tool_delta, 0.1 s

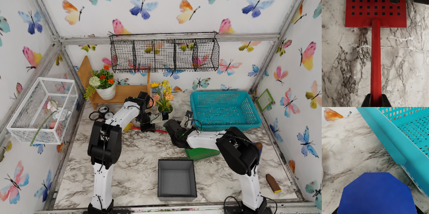R 132 821 567, 31 49 81, 91 9 -41, 62. L -49 810 532, 39 92 3, 13 -2 -99, 12. Camera 886, -1 76 65, 100 1 0

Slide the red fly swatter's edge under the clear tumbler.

R493498498501497497459 L514492511502498500488
